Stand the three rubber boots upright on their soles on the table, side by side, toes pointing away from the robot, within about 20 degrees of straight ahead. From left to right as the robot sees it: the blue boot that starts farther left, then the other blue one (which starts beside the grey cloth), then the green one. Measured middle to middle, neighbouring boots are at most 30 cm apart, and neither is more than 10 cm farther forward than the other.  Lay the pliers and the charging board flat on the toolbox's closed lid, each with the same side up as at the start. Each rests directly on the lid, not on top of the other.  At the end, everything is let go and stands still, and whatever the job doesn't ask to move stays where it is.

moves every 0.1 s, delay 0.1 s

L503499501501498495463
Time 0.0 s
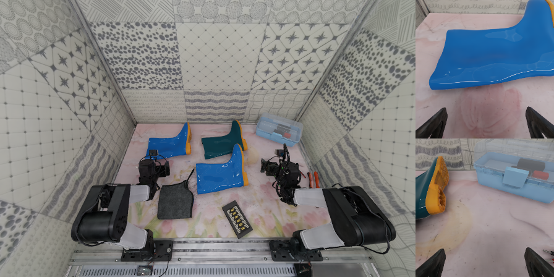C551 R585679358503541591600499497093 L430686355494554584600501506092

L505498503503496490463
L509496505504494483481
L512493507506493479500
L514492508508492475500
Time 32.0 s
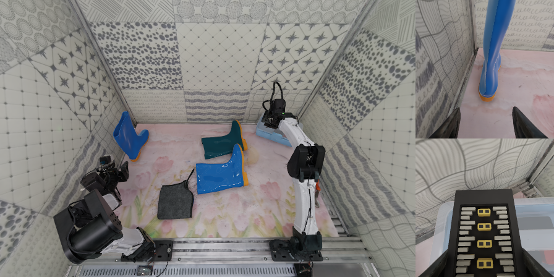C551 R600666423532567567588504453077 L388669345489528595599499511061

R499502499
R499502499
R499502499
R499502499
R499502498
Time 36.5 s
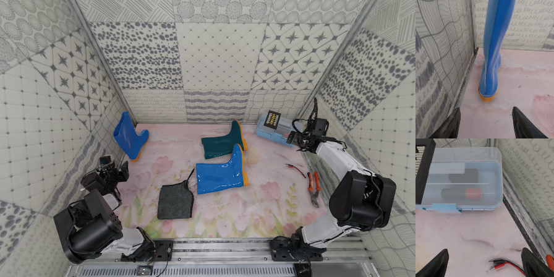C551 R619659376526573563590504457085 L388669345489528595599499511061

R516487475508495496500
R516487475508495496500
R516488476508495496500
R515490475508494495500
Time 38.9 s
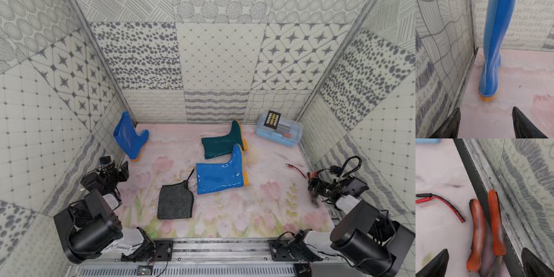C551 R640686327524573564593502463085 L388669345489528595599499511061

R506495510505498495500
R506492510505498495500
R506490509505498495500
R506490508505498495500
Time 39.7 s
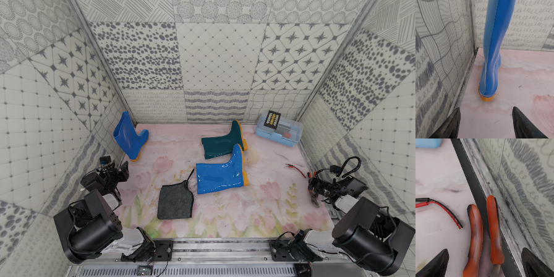C551 R642686329526570567593500464085 L388669345489528595599499511061

R500498501
hold
hold
hold
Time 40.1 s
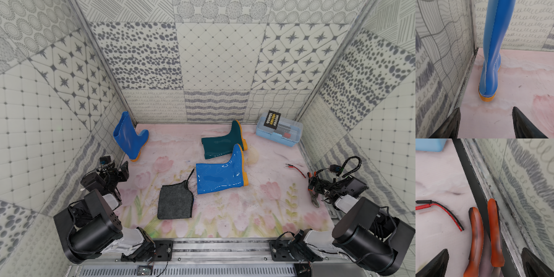C551 R642686330525568568594500465085 L388669345489528595599499511061

R501511504
R502522508
R502532509
R503533509
R504523509502501497500
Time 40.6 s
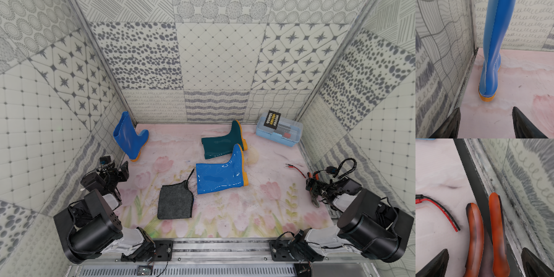C551 R642694331523571567594501466085 L388669345489528595599499511061

R506514508503502496500
R505509505502502497500
R502512499
R499513496497502501500
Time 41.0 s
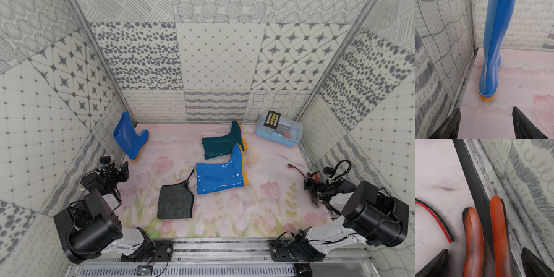C551 R643697334525566571594500467085 L388669345489528595599499511061

R497514494496502501500
R496514492495502502500
R496515492495503502500
R495515491495503503460
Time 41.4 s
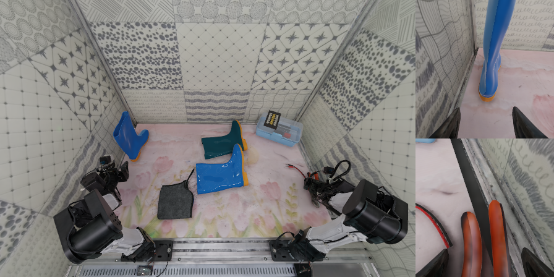C551 R644697335526564572594499467085 L388669345489528595599499511061

R495515491494503503460
R496514490494503503460
R497514490494503503460
R497514490494503503460
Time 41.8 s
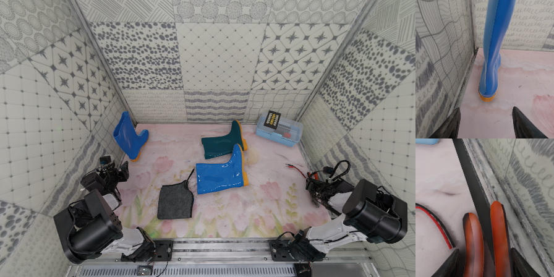C551 R643697336525564573595500468059 L388669345489528595599499511061

R497514490494503503460
R497500490494503503490
R497485490494503503490
R498471490494502502490
R499459495497501502490
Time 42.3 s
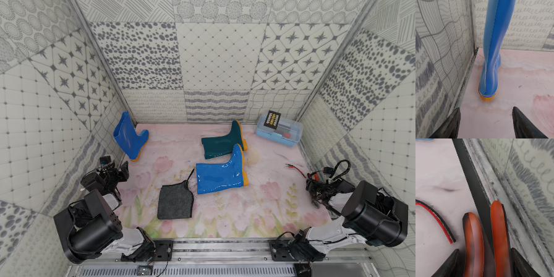C551 R642697333525568569594500466059 L388669345489528595599499511061

R503452503
R507446510505499497490
R508455512506499495490
R508465512506499495490
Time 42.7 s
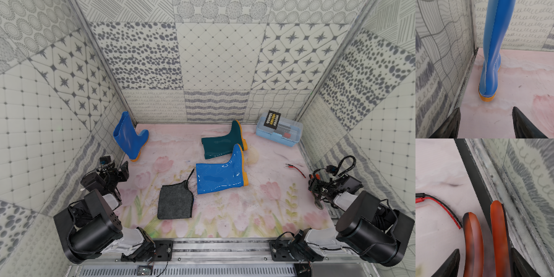C551 R641690330523574564593502464059 L388669345489528595599499511061

R508471511507499495490
R509471513508498494490
R511468516510498493490
R512467517511498492490
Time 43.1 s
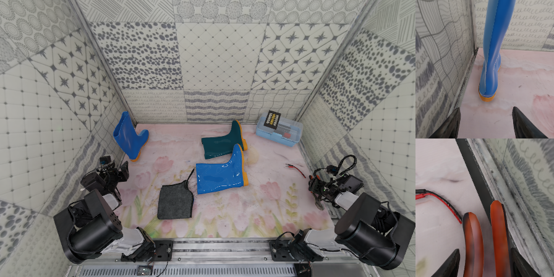C551 R640690329522576561593503463059 L388669345489528595599499511061

R511468517510498493490
R508475514508498494490
R504485509506498497490
R501495504503499499490
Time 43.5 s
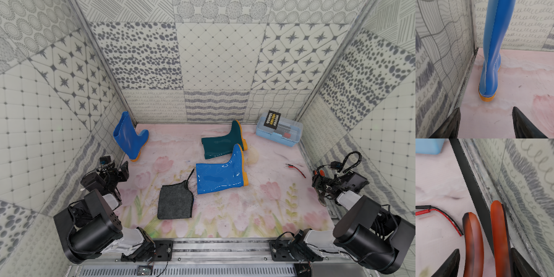C551 R643683332526570566593499464059 L388669345489528595599499511061

hold
hold
R499502499
R499502499
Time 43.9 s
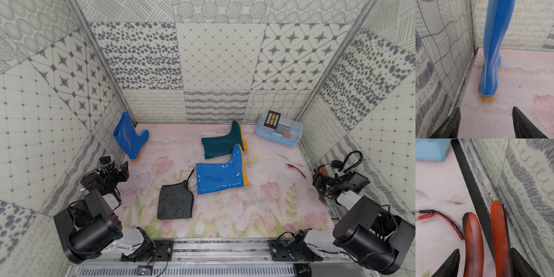C551 R643682333526568568594500465059 L388669345489528595599499511061

R499502499
R499502499
R500502498
R500503498
R500502498
R499502499
R499502499
R499502499
R500502499
R499502499
R499502499
R498498506
R498493514
R497486526
R498479535499502501490
R500476539499503501490
R500479537498505502490
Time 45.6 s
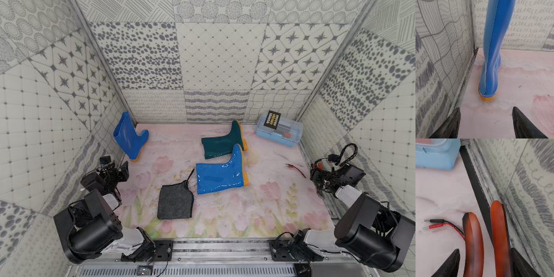C551 R640677341524568570595499468059 L388669345489528595599499511061

R499483534497506503490
R499486533496506503490
R498485533496506503490
R499484534497507502490
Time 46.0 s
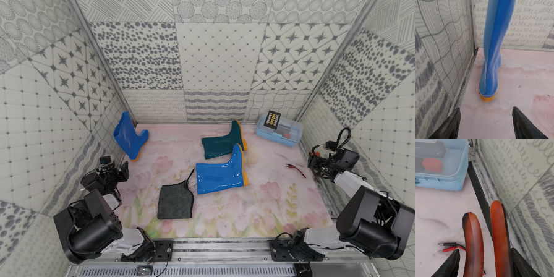C551 R639670354524568569595500467059 L388669345489528595599499511061

R498484534497507502490
R498484535497507501490
R498486535497507501490
R498486535497507501490
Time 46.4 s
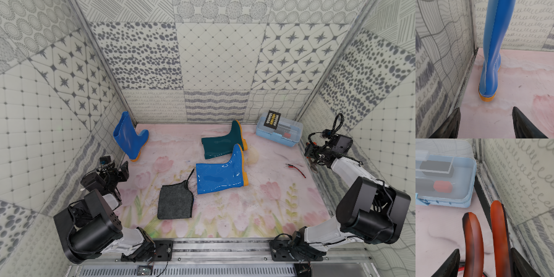C551 R637664366525568569594501466059 L388669345489528595599499511061

R498487535497507501490
R498488536497507501490
R498490536497507500490
R497492537496506500490
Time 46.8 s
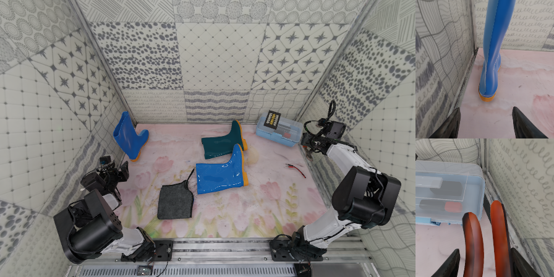C551 R635660378526568568593501464059 L388669345489528595599499511061

R497494537496506500490
R497495537496507500490
R497497536496507500490
R497499536497507499490
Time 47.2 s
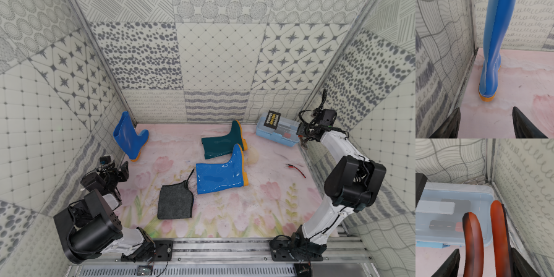C551 R632656393527569567592501462059 L388669345489528595599499511061

R497501536497507499490
R498503536497507498490
R499507535498507498490
R501510531498507498490
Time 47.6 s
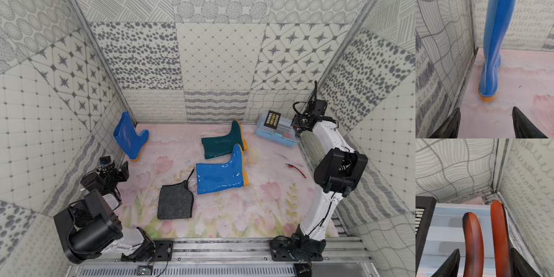C551 R630654407529568567591501460059 L388669345489528595599499511061

R503511517497506499490
R506515512497506499490
R508516508497505499490
R509515511499505498490
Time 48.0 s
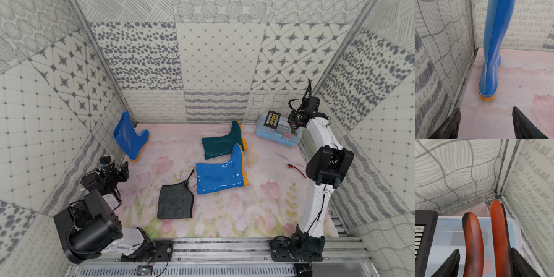C551 R629657414530569566591500458059 L388669345489528595599499511061

R507512508499504498490
R507511506499504498490
R508507506500504498490
R508505507501504498490
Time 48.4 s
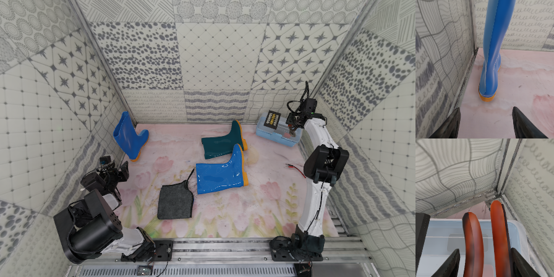C551 R630662417531570564590500457059 L388669345489528595599499511061

R508504505500504498490
R508506504500504498490
R507507504500504498490
R507509503500504498490
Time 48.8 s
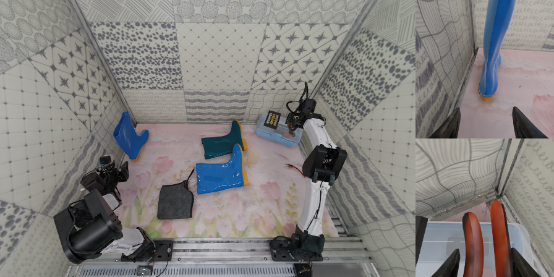C551 R631664418531570564590500457059 L388669345489528595599499511061

R507509503501504498490
R507508503501504498490
R507508502500504498490
R506504501500504498490
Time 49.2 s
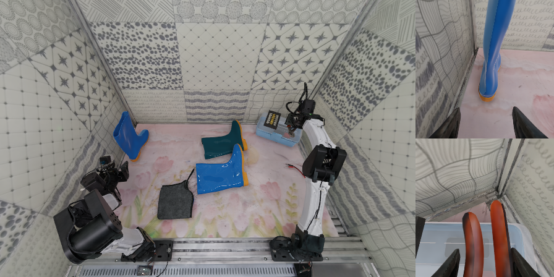C551 R631665418531570565590500457059 L388669345489528595599499511061

R506504501500504498490
R507504501500504498490
R506504501500503498490
R504504501
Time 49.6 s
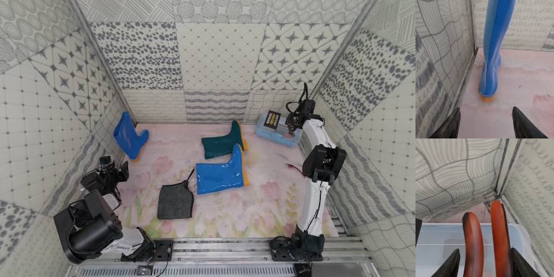C551 R632665418533569564590499455059 L388669345489528595599499511061

R502503501
R501503500
R500502499
R499503499
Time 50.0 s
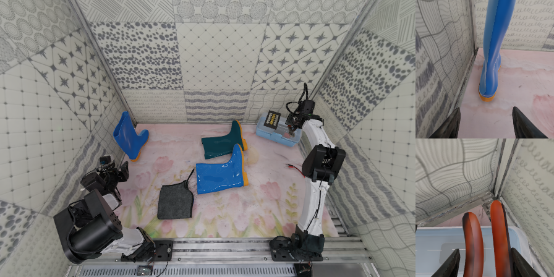C551 R633665419535568564589498454059 L388669345489528595599499511061

R499503499
R499503499
R499502498
R499502498
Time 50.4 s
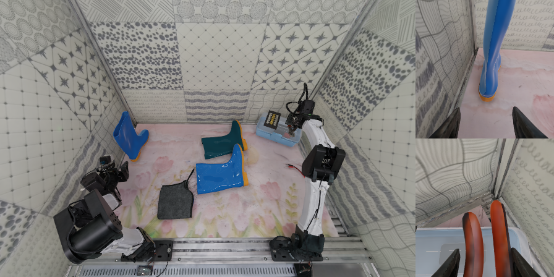C551 R633665419535568564589498454059 L388669345489528595599499511061

R499502498
R499502498
R499502498
R499502498
R499502498
R499502498
R499502498
R499502498
R499502499
R499502499
R499502499499500500520
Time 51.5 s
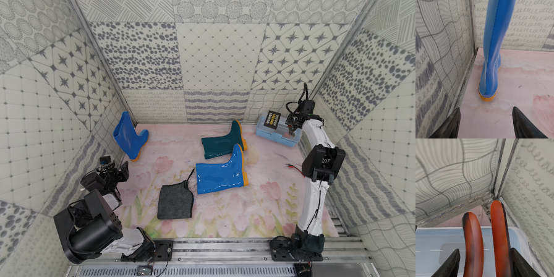C551 R633665419535568564589498454059 L388669345489528595599499511061

R499502499499500500520
R499502499499500500518
hold
hold
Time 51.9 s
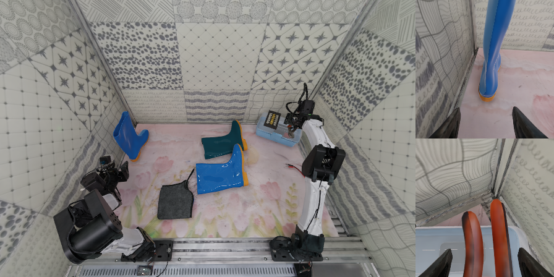C551 R633666419535569564589498454077 L388669345489528595599499511061

hold
R499492499501500500500
R499484498503500500500
R498470497505500499500
R498456496508500499500
R497442495510500498500
R497432495513499497500
R494433493512499496500
R490441491510498494500
